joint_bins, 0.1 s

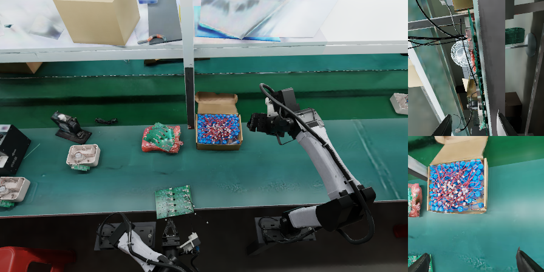R joints 15 79 84 -62 -4 24, 325 -204 270, 51 23 -83, -4 -96 -29, 83. L joints -126 148 53 -84 -52 -80, 44 146 18, 100 3 -3, -3 14 -99, 42. Camera -168 34 985, 54 -3 -84, -4 -100 1

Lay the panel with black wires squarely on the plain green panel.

128 128 128 128 128 128 228 128 130 129 127 128 127 117
